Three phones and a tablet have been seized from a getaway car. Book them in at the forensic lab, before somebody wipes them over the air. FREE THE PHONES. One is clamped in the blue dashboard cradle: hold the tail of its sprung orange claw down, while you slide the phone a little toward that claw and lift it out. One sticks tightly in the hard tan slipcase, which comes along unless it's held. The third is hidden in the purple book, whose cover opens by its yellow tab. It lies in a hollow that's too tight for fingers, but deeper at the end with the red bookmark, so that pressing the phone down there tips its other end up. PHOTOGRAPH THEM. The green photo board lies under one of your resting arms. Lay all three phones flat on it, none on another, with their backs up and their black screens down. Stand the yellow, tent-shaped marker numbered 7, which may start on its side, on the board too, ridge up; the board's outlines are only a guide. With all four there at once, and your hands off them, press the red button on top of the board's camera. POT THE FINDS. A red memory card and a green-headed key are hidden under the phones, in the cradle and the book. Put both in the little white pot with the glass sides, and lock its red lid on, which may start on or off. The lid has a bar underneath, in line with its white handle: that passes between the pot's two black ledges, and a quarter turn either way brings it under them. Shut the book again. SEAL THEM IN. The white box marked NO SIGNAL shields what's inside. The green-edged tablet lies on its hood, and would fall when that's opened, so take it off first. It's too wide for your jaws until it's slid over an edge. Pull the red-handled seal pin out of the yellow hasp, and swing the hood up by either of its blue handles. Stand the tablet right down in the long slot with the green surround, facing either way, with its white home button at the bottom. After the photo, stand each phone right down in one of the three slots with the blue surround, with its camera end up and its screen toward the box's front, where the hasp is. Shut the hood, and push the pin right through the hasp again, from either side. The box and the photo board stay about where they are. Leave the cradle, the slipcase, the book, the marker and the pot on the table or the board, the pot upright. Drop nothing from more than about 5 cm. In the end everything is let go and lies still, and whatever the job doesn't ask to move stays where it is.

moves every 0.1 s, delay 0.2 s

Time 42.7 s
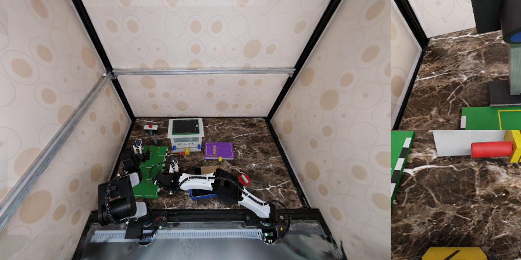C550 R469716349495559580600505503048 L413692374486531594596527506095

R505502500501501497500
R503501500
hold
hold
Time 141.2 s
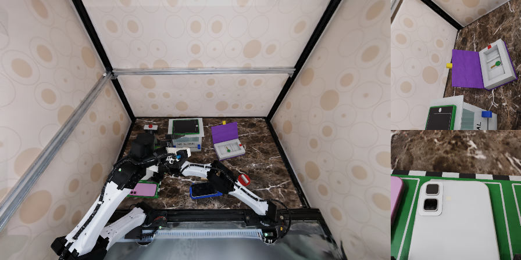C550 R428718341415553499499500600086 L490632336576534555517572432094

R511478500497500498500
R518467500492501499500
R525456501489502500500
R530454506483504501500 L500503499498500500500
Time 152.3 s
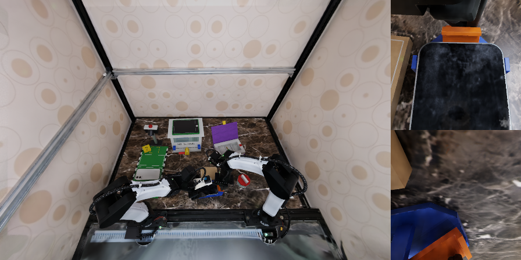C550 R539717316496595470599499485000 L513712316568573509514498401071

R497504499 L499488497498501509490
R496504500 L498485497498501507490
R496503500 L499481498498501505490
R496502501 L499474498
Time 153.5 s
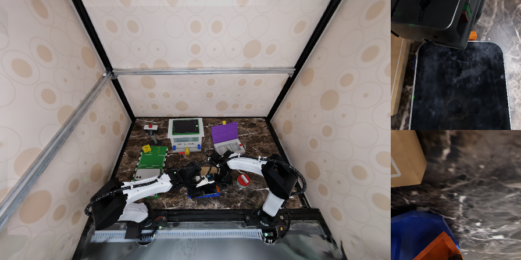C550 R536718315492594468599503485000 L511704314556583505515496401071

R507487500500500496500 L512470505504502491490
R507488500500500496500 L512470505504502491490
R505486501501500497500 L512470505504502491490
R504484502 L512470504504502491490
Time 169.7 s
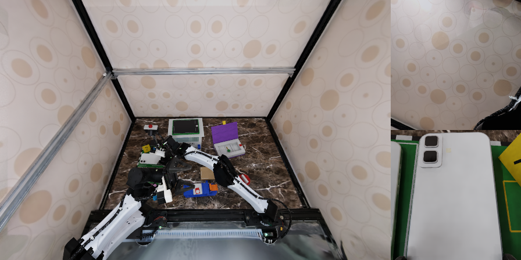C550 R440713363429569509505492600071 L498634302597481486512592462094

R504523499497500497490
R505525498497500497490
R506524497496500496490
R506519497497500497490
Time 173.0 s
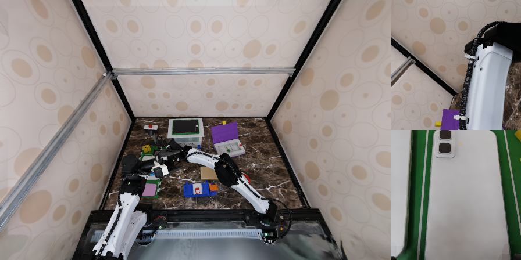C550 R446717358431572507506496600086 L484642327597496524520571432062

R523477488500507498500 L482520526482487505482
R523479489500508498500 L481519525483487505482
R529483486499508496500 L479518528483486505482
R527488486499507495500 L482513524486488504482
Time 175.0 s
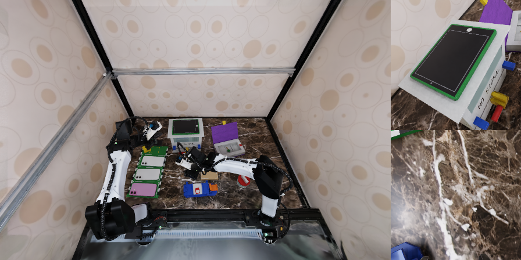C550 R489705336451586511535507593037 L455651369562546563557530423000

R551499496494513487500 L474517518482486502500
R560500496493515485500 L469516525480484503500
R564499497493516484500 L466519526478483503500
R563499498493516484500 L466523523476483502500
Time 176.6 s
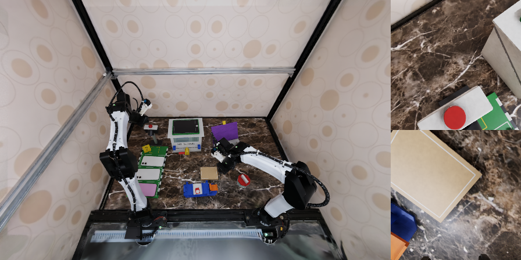C550 R540701338485599507578508562037 L429661399530581550583503445000

R558498474492506488500 L494510498496498499500
R546500475492503489500 L494510498496498499500
R541500476492502490500 L494510498496498499500
R537501476492501490500 L495509498497498499500
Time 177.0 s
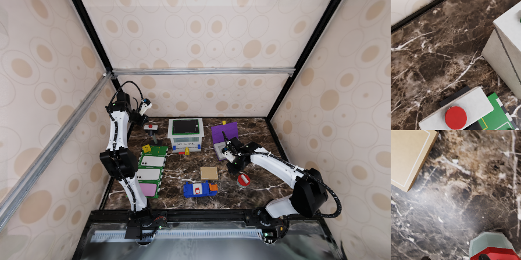C550 R554699336490599505585506553037 L429660399530581550583503445000

R538501476493501490500 L497507498497499499500
R534500476493500491500 L499505498
R530500478493500492500 L500505498
R528501479493500492500 L500503499
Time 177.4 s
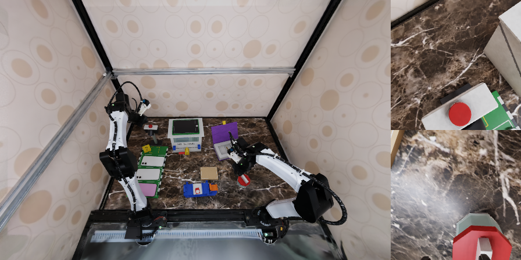C550 R561698334493600504587504549037 L427661399530582549584502446000

R526501479493500492500
R525501479494500492500
R524501479494500493500
R523502480494500493500
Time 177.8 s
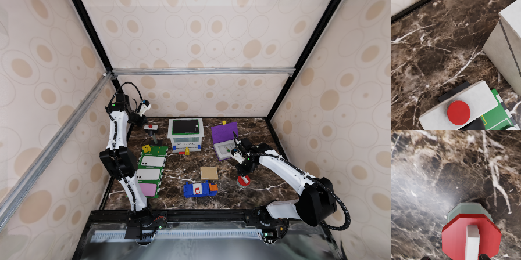C550 R565698333494600504588504548037 L427662398530582548584501446000

R522502482494501493500
R520502483494501494500
R518502483494500494500
R516502482494499494500
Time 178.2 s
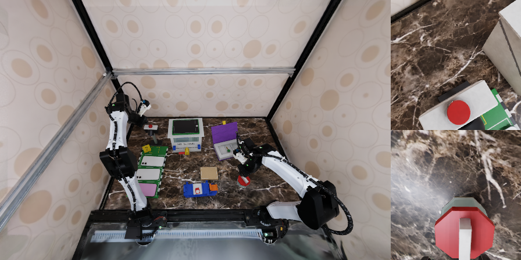C550 R568697332494600504589503546037 L427662398530582548584501446000

R514503482494499494500
R514503482493499493500
R514503482493499493500
R512502485494499494500
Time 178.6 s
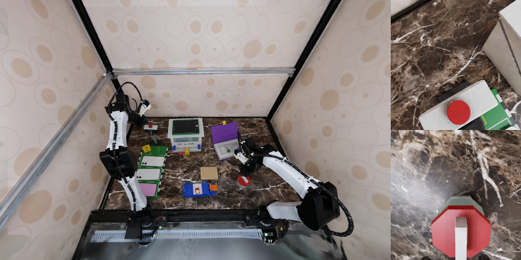C550 R569697332494600505589503545037 L427662398530582548584501446000

R509502488495499496500
R506500492497500498500
R503500496
hold
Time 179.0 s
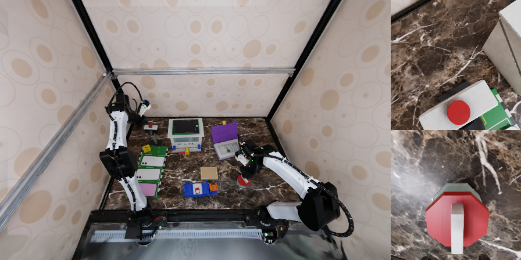C550 R571698329499600500589501546037 L427662398530582548584500446000

hold
hold
hold
R498503505502500501500 L501500504502500500504
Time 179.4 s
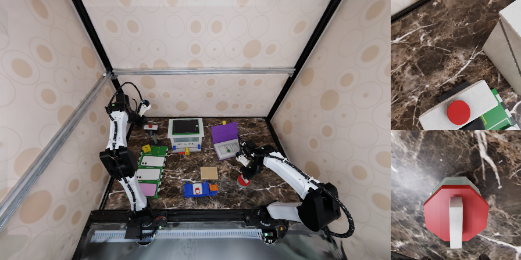C550 R572698328499600499589501546037 L427663398530582548584500446000

R496505508504500501500 L501501507503500500500
R496513509504500501500 L503507512504500500500
R496519510504500502500 L506514515504500500500
R497523507503500501500 L508519514503500500500
R497525506 L508518512503500500500
R498521504501500500500 L508513509503501500500
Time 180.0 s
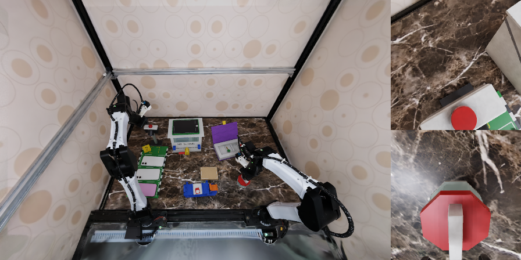C550 R572702328499600500589501546037 L427666400530582548585501447000

R499516503 L508510506503501501500
R498509503500500500500 L506506504503501501500
R499506502 L507507501
R499504503 L507506498501500500500
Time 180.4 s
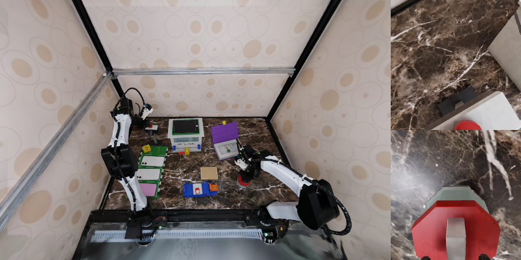C550 R573708328500600499589500546037 L427673402530582548584500446000

R499503502 L507507496
R499502502 L507507496498500500500
R499502502 L507507495497500500500
R499502502500500500494 L506507494496500500500
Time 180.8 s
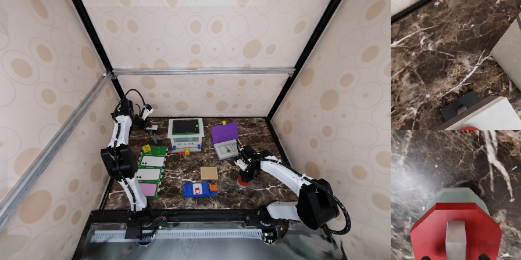C550 R573709328500600499589500546037 L428673403531580551584502446000

R499502502500500500494 L506508494496500500500
R499502502500500500488 L506507494496500500500
R499501501500500500488 L506507494496500500500
R499501501500500500488 L506507494496500500500
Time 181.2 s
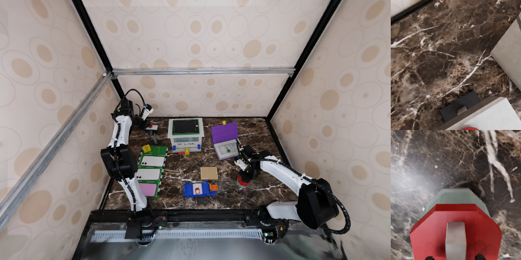C550 R572709328500600499589500546029 L428673403531580551584502446000

R500500500500500500489 L505507494496500500500
R500499499499500500490 L503507494496500500500
R501497498499500500493 L501506495496500500500
R500495498498500500493 L500506496497500500500
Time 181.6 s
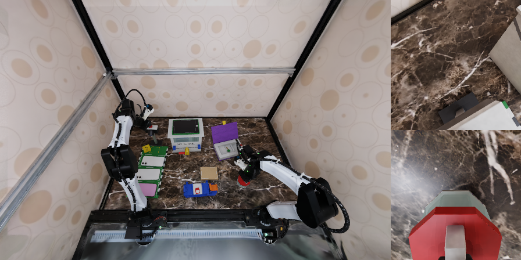C550 R572709328500600499589500546013 L429673403531580551584502446000

R500492498498500499495 L500506496497500500500
R500488499499500499495 L500506496497500500500
R500485499499500500504 L500506496497500500500
R500483500 L500506496497500500500
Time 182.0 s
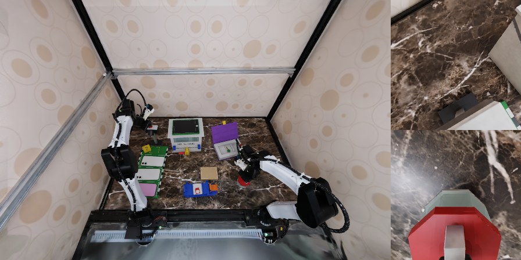C550 R573709328500600499589501546012 L429673403530580551584502446000

R499482501 L500506496
R499482501 L500506496
R499482502 L500506496497500500500
R498482503503500501500 L500506496
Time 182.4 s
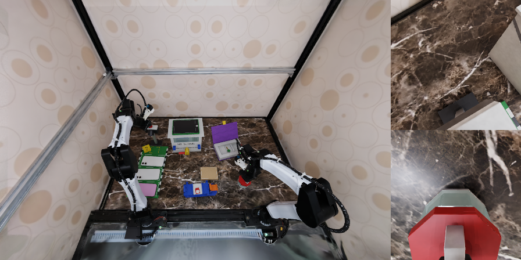C550 R573707327501600497589501546012 L429673403530580551584502446000

R498484505504500501500 L500506496
R498486505504500502500 L500506496
R498488505503500502500 L500506496
R498489504503500501500 L500506496497500500500
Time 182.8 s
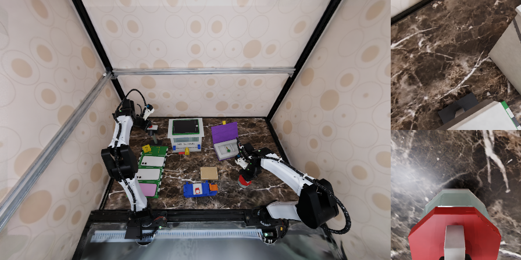C550 R573704327501600497589501546012 L429673403530580551584502446000

R498490504503500501500 L500506496497500500500
R498490504503500501500 L500506496
R498490504503500501500 L500506496
R498491504 L500506496
R499495502 L500506496
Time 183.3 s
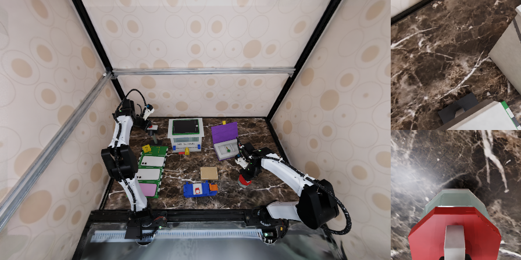C550 R573704328500600498589501546012 L429673403530580551584502446000

R499498500 L500506496
L500506496
L500506496497500500500
L500506496497500500500
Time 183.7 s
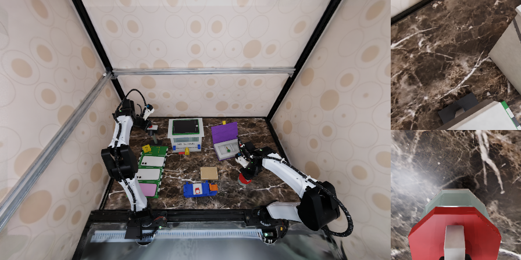C550 R572702328500600500589500546012 L429673403530580551584502446000

L500506496
L500506496
R500501502 L500505494496500500500
R499501503 L501505492495500500500
R499503503501500501500 L501500491494500500500
R498505504 L501495490494500499500
R498508503 L499487493496500501500
R498511502501500501500 L496479501502500503500
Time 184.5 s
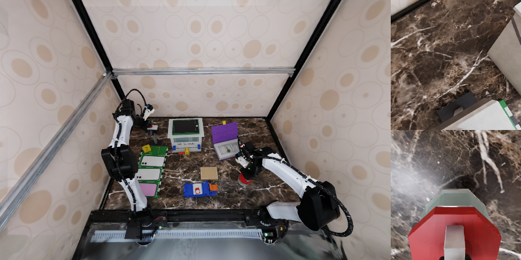C550 R572702328500600500589500546012 L430673402531581549584501446000

R499513501 L497471506510501508500
R500516498 L498464511518502512500
R500517497 L505456508525505516500
R500517497 L510447502531507519500
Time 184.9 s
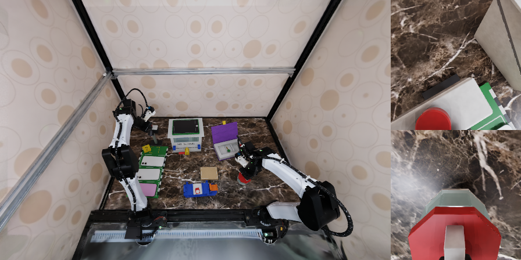C550 R572703330499600502589500546012 L431674396529587540584496446000

R501517497 L514441498535508521500
R501517497 L516439499536507521500
R501516495497500499500 L516445501536507521536
R501515495497500499500 L517451502535506520536
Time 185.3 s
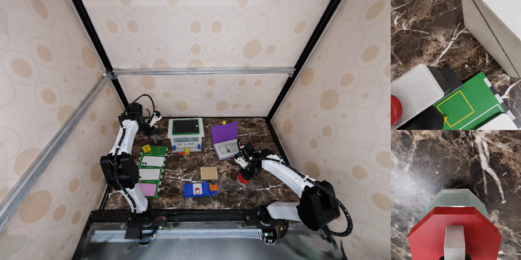C550 R572705330499600503589500546012 L438673387520588544578513439000

R501513495497500499500 L517456503534505520522
R502511494497500499500 L518455504535505519500
R502510494497500499500 L519457507536504518500
R502510495497500499500 L520458508536504517500
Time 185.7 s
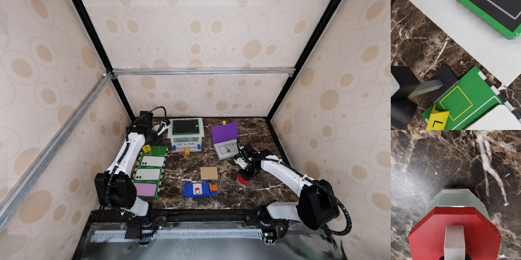C550 R572707330499600502589500546012 L447672377509584554565536434036

R502510494497500499500 L522462510536504515500
R502510495497500499500 L523465512536504513500
R502508495 L523469513535503510500
R500504498 L524470515535503508500
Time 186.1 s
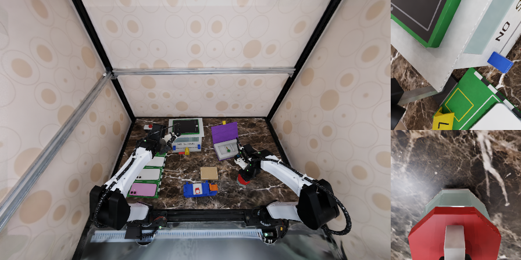C550 R572708329499600501589500546012 L456676370500577564548557433036

L525472518535503505500
L525473520534503504500
L524475522533502501500
L525475523533502500500
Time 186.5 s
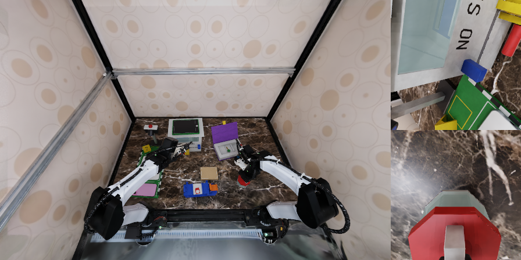C550 R572709328500600500589500546012 L464686365494568573529571436036

L525480525531502498500
L525484525529502498500
L524485526528502496500
L524485526528502495500
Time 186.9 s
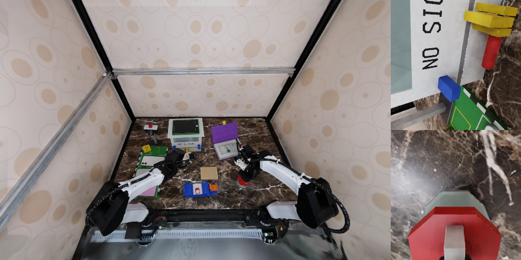C550 R572709328500600500589500546012 L469696363493559581514581443036

L522485526526501494500
L521481525524501493500
L520476525523501492500
L518466525522500489500
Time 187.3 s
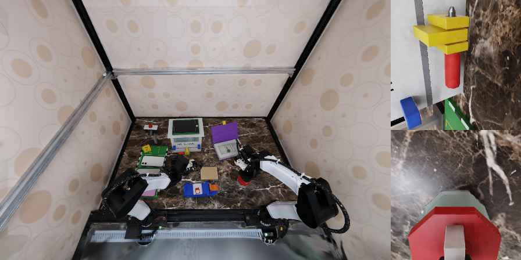C550 R572709328500600500589500546012 L472709362492553584502585447036

L516467523519499489500
L514468522517499489500
L513473519514499491500
L511475518513499491500
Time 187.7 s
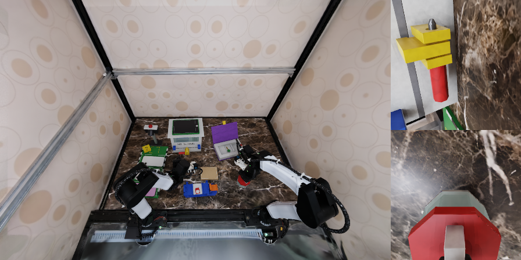C550 R572709328500600500589500546012 L474712363492549587498587451036

L512474517513499491500
L512474518513499490500
L511474517512499491500
L511475517511499491500
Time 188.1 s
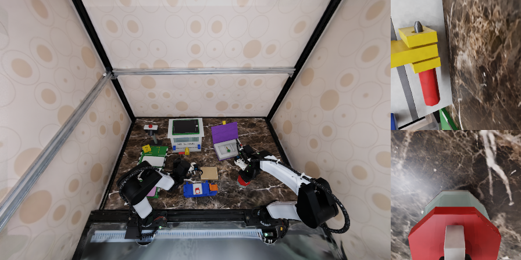C550 R572709328500600500589500546012 L474715363491549587496587450036

L511474517511499491500
L511474517511499491500
L511473517511499490500
L511473517511499490500
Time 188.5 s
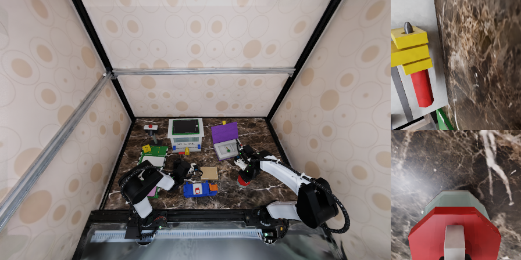C550 R572709328500600500589500546012 L474716363491550586495586450036

L511472517512499490500
L511472518512499490500
L511472518512499490500
L511473517511499490500
L511474516510499491500
L510477514509500492500
L509480512508500493500
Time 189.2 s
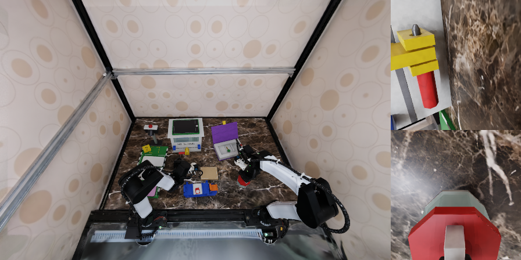C550 R572709328500600500589500546012 L474715363492548587496587452036

L505485508506500495500
L502490505504500497500
L501494503
L500497501
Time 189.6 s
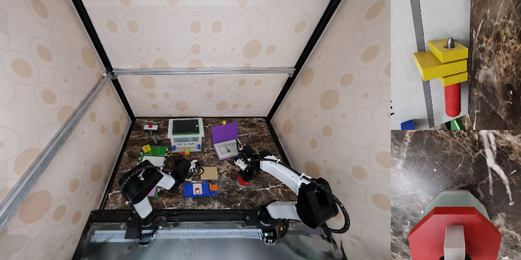C550 R572709328500600500589500546012 L477711366495543590501590457036

hold
hold
hold
hold
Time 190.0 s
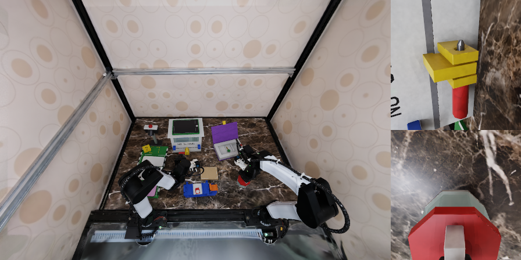C550 R572709328500600500589500546012 L477709367495541591502591459036

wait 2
R500500500500500500506 L500501503
L502500505501501499500
L502502513
R499500500 L504506519
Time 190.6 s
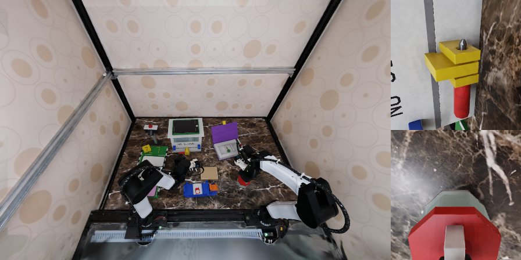C550 R572709328500600500589500546012 L477709367495541591502591459036

L503513523
L503517523
L502517518498502500500
L503515515498502500500
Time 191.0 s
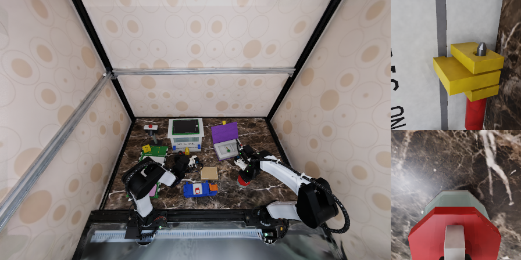C550 R572709328500600500589500546012 L476710373494539592504592461036

R499500500500500500514 L505511510
R499500500500500500505 L504511507498502501500
L503511503498502501500
R499499500500501500495 L503510501498502501500
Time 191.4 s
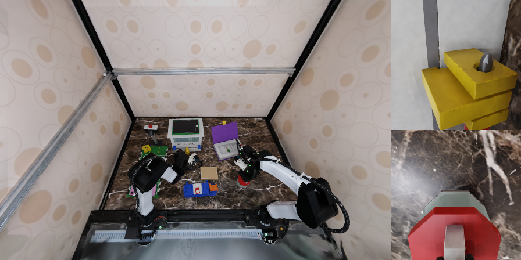C550 R572709328500600500589500545019 L475712378493540591504592460036

R500499501500504500500 L503509500498502500500
R500499501500506500500 L503509499498502500500
R500499502501511500500 L503509499498502500500
R499499502501514501500 L503509499498502500500
